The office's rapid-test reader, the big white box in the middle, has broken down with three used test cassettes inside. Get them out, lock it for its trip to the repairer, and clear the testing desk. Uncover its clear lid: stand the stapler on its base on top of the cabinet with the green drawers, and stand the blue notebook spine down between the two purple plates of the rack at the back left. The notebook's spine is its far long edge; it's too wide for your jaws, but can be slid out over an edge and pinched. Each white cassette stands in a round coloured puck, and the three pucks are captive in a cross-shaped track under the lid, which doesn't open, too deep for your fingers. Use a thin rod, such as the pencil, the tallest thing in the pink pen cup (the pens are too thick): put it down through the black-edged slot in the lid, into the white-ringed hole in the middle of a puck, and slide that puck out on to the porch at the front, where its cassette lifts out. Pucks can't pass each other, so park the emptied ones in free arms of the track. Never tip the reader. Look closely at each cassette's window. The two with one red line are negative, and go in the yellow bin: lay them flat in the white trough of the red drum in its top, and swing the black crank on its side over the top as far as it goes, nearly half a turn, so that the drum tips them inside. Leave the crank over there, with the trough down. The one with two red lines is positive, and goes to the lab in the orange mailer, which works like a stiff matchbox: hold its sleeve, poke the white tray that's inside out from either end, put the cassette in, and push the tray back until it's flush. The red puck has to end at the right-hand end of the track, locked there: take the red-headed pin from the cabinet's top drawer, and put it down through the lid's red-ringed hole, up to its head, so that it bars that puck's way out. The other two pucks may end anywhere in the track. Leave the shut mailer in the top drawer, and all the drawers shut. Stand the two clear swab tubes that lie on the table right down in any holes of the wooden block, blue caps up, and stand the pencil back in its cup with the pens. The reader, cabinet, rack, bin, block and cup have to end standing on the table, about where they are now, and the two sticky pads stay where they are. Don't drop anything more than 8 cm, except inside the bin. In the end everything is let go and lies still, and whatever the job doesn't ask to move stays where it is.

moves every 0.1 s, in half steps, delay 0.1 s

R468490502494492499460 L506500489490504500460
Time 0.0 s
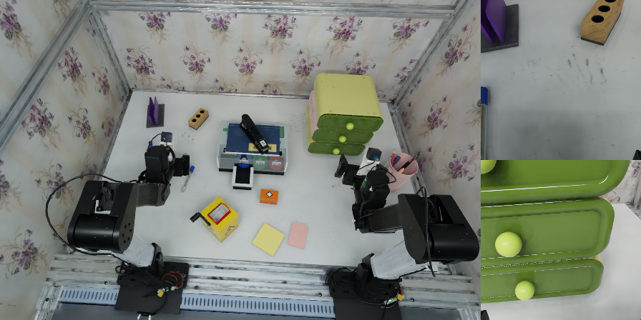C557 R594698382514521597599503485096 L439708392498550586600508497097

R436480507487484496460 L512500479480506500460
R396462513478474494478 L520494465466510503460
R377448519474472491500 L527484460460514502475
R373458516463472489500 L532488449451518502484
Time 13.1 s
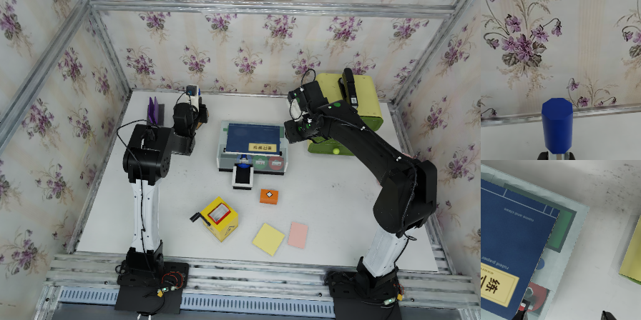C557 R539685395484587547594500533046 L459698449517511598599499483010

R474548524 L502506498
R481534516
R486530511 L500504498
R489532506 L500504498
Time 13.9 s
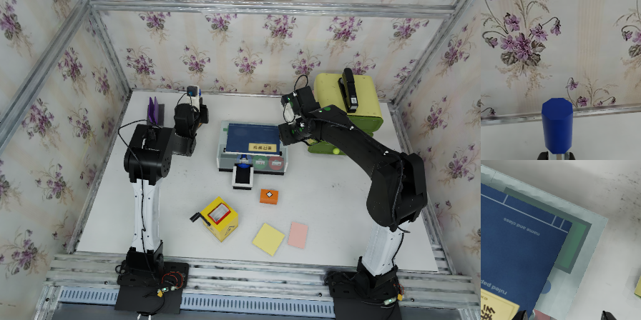C557 R536691398482586547594500535046 L460698449516511598599499484010

R498504502 L500506498
R500494500 L500506498
R500494500 L500504498
R500494500 L500504498
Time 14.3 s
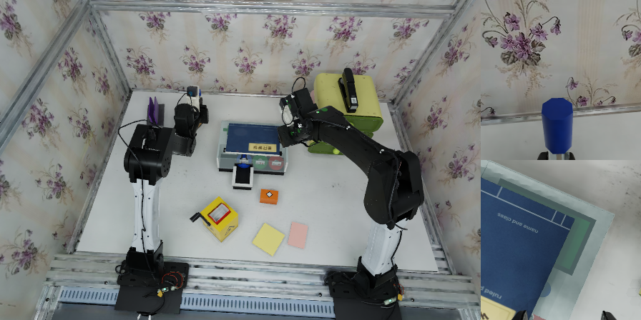C557 R536694398482587546593500535046 L460699449516511598599499484010

R500496502
R500496502
R500494500
R500496500
R500496500
R500496500
R498510502502500500460 L500508500
R497524505502500500460 L500516500
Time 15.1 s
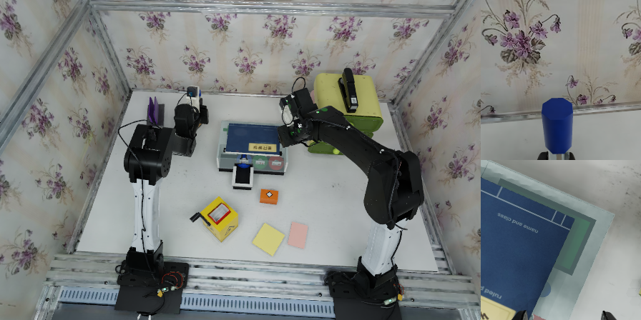C557 R535694399482587546593500535035 L460699449516511598599499484010

R497532505502500500475 L500522500
R498540502 L500522500
R488536502 L500522502
R476530503 L500526502
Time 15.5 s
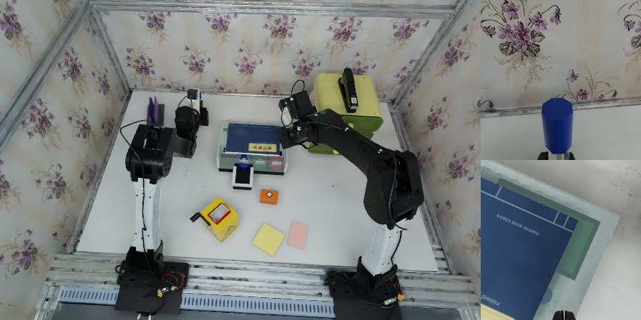C557 R535696399482586547593500536000 L460702449516512598599499484010

R458526502 L500524500
R450522504 L500518500
R445512511 L500504500
R440512508
